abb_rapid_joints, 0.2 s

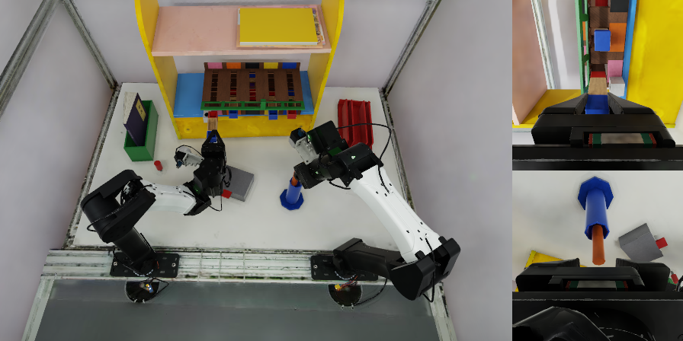R joints 31 66 69 -66 -3 -1, 220 -165 219, 37 27 -89, -54 84 3, 45. L joints -48 94 33 59 -51 -92, 354 99 200, 100 5 0, 0 0 -100, 24. Camera -198 -24 969, 49 -1 -87, 1 -100 1
T_ROB_R: MoveAbsJ [31.1,65.6,69.0,-66.3,-2.7,-1.3], vmax, fine, tool0;
T_ROB_R: g_MoveTo 45.3;
T_ROB_L: MoveAbsJ [-47.9,94.0,33.3,59.2,-51.3,-91.7], vmax, fine, tool0;
T_ROB_L: g_MoveTo 23.7;

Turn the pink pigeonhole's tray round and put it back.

T_ROB_R: MoveAbsJ [31.4,65.9,69.1,-67.1,-2.3,-0.8], vmax, fine, tool0;
T_ROB_R: g_MoveTo 45.9;
T_ROB_L: MoveAbsJ [-45.8,96.0,34.9,59.4,-49.0,-91.4], vmax, fine, tool0;
T_ROB_L: g_MoveTo 18.7;
